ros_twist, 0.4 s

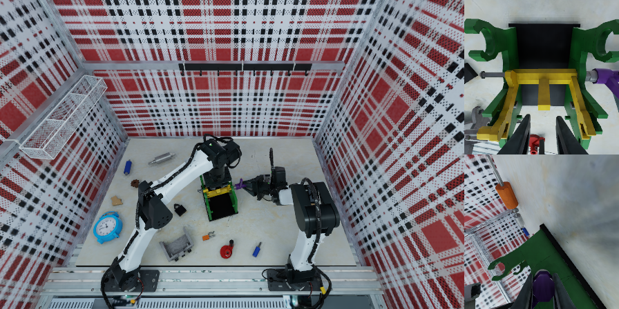R 378 -133 59, 42 81 -41, -51 -16 -84, 20. L 322 -12 146, 11 4 -99, 29 -96 0, 26. Camera -124 -71 879, 65 0 -76, 0 -100 0

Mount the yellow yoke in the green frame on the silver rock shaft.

right_twist: {linear: {x: -0.002, y: 0.011, z: -0.001}, angular: {x: -0.01, y: 0.00, z: -0.03}}
right_gripper: {position: 0.000}
left_twist: {linear: {x: 0.000, y: 0.000, z: 0.000}, angular: {x: 0.00, y: 0.00, z: 0.00}}
left_gripper: {position: 0.026}
